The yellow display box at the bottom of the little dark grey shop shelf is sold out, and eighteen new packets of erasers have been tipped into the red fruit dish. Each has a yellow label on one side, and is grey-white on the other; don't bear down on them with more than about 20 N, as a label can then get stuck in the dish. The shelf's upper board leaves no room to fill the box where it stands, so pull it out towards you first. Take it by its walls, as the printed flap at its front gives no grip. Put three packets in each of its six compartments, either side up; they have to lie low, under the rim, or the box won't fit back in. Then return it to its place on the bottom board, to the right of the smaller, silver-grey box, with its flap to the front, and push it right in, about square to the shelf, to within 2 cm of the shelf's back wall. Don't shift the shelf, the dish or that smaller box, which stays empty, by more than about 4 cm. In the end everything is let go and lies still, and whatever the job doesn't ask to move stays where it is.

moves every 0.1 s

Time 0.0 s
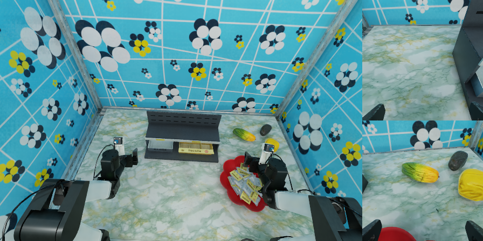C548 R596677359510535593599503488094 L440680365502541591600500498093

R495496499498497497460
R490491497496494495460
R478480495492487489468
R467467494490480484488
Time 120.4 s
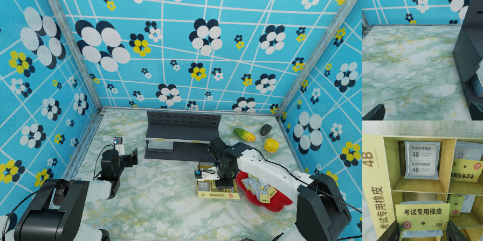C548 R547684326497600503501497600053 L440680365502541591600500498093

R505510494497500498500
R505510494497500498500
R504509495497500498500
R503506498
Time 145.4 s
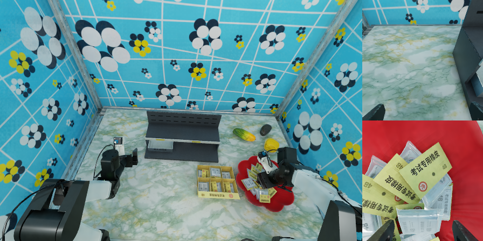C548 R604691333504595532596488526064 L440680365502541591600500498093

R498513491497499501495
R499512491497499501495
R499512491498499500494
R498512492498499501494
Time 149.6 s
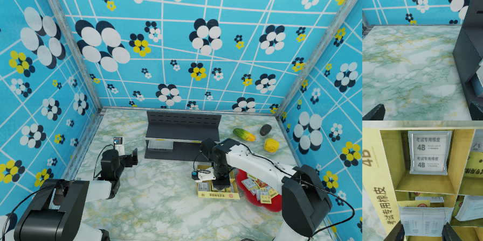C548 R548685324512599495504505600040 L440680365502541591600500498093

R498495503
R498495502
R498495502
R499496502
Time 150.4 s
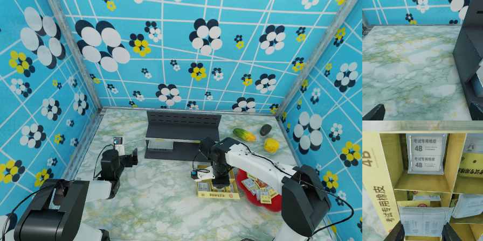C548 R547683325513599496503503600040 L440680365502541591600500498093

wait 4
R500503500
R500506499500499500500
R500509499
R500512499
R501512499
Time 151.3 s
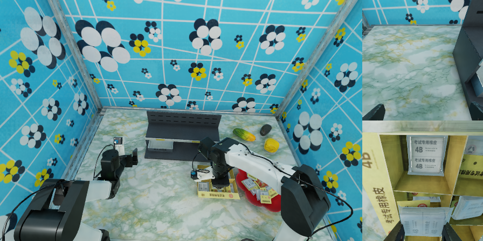C548 R547684325513599496502503600040 L440680365502541591600500498093

R502513498
R501513498
R502511498
R502509498
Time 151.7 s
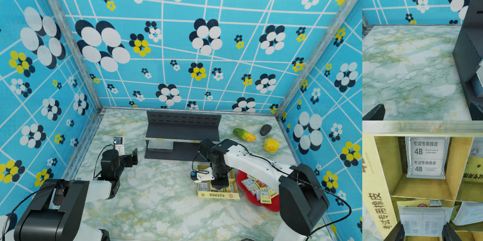C548 R547686325513599496502503600040 L440680365502541591600500498093

R502508498500500500514
R502507498499500500508
R502507498
R502506498
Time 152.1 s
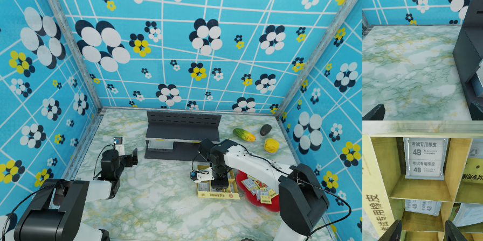C548 R547686325513599497502503600048 L440680365502541591600500498093

R502506497
R502506497
R500500500500500500500
hold
R500499500
R500498499
R500497499
R500496499
R500495499
R500494499
R499493499
R499494499
R500485499
R500476499
R505469501500507501500
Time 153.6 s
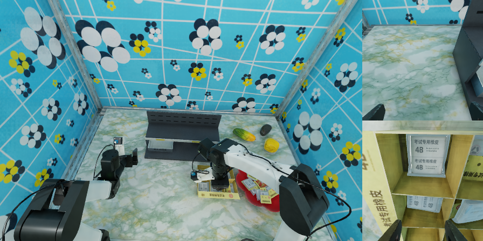C548 R547684325514599496502504600048 L440680365502541591600500498093

R510465505501513503500
R523470508502527505500
R534473511502539506500
R540477513503549508500
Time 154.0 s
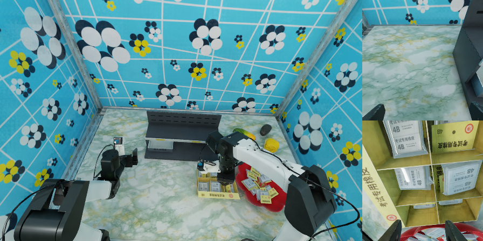C548 R555679328511599495526502597048 L440680365502541591600500498093

R540481512503554509500
R540484511502556509500
R539486511502557510500
R539488512502558510518
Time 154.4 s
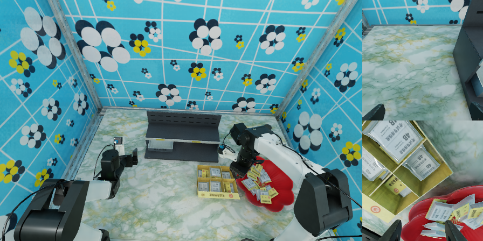C548 R570676333502600493573503568052 L440680365502541591600500498093

R539489513503558510518
R538489515504558510511
R537490517505558510500
R537490519506558510500
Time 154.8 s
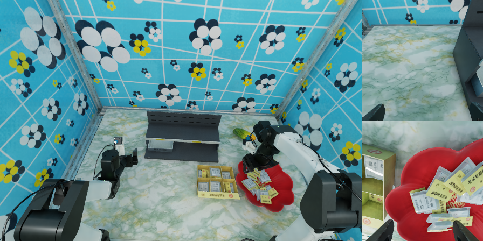C548 R585676336493600495598508517066 L440680365502541591600500498093

R537491520507559510500
R536492521507557509500
R534492522507555509500
R529494521506548508500
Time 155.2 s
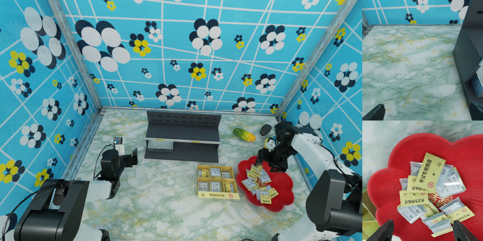C548 R599676340488599503592513463066 L440680365502541591600500498093

R524497521506542508500
R515501519505530506500
R509504518505521505500
R503503514504513504500
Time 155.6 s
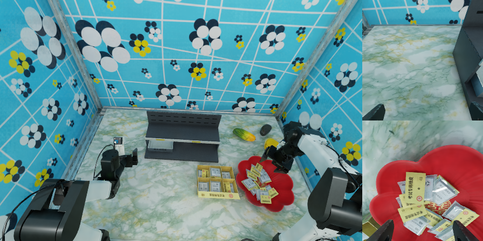C548 R604678343486599509578516439066 L440680365502541591600500498093

R501500511504508503500
R501498508504506503500
R501497507504505502500
R501497506503504502500
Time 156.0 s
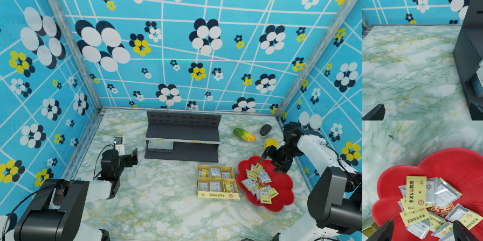C548 R604678344486598510575517437066 L440680365502541591600500498093

R501496506503503502500
R501496505503503502500
R501496505503502501500
R500497504
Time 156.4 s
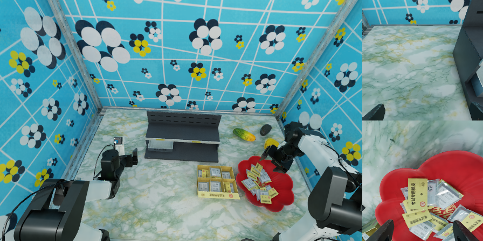C548 R604678345485598512573520435066 L440680365502541591600500498093

R500497502
R500497501
R500497500
R500497500
R500497500
R500497500
R500498500
R500498500
R500498500
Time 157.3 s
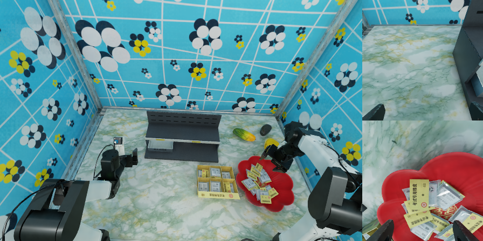C548 R604678345484598513573520435066 L440680365502541591600500498093

hold
hold
hold
hold
R498507499501501502500
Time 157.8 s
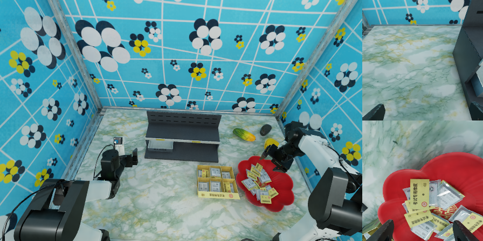C548 R604678345485598514573521435066 L440680365502541591600500498093

R496514498502502503500
R494520498502503504500
R495522500502503504500
R496520505503503503500
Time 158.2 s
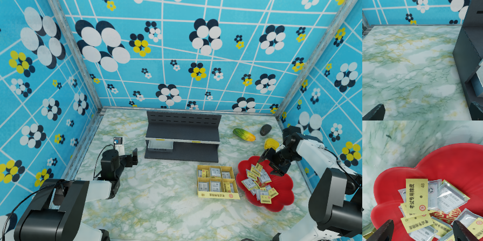C548 R602683344482597514571523434066 L440680365502541591600500498093

R496518507503502502500
R496519507
R496520506
R496521504
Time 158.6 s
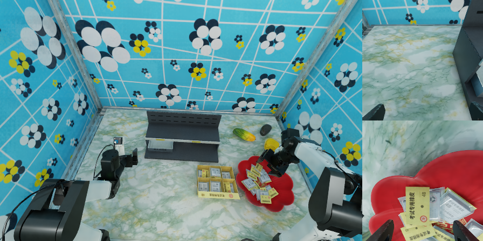C548 R602686345483597518570525433066 L440680365502541591600500498093

R495523503
R495520502
R495517500
R495514498
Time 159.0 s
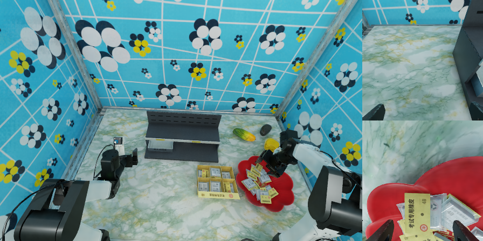C548 R602688346483597520570526433066 L440680365502541591600500498093

R495513497497499501500
R495512496497499502495
R495511497497499502495
R496511497497499501494
